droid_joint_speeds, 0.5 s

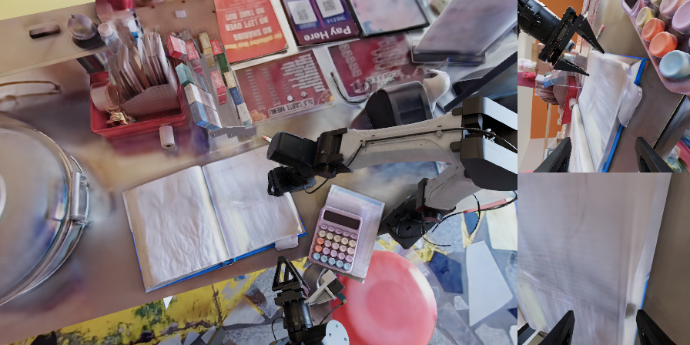R joints 38 101 56 -26 -12 58, 267 -150 175, 13 36 -92, -29 -88 -39, 60. L joints -96 121 54 28 -62 37, 108 -37 196, 85 -44 -29, -38 -12 -92, 61. Camera 154 4 910, 24 -18 -95, -62 -79 -1

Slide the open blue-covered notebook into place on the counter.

[0.02, 0.02, 0.01, 0.00, 0.01, 0.02, 0.37, 0.00, 0.00, 0.00, 0.00, 0.00, 0.00, 0.35]
